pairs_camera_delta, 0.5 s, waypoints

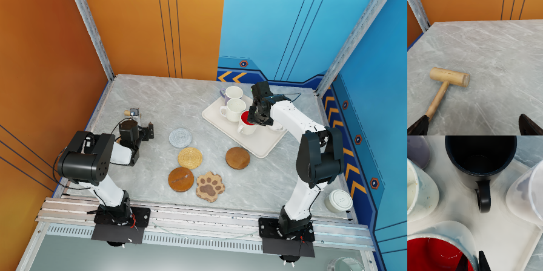R 237 -68 966, 9 12 99, 97 19 -11, 11. L -288 -51 991, -8 -54 84, 99 1 11, 93. Camera 867, 3 -56 -83

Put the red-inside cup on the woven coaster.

R: position x=-167 y=+53 z=-38 rotation rx=+0.6 ry=-22.1 rz=-31.9 grip=-11
